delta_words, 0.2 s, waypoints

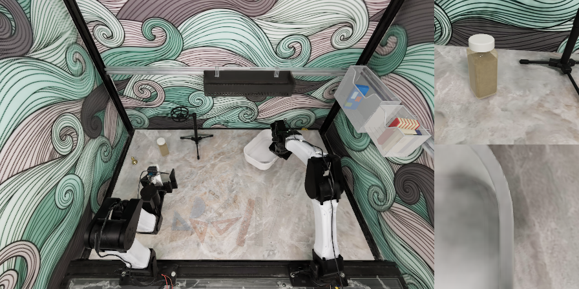R 324 826 646, 26 88 39, 74 8 -67, 5. L -245 762 488, -3 13 99, 100 -7 4, 94. Camera 884, 0 76 65, 100 0 0

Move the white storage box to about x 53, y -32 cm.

R left 38 up 26 near 24 tipaway 3 cw 6 tipleft 2 close 5 L right 0
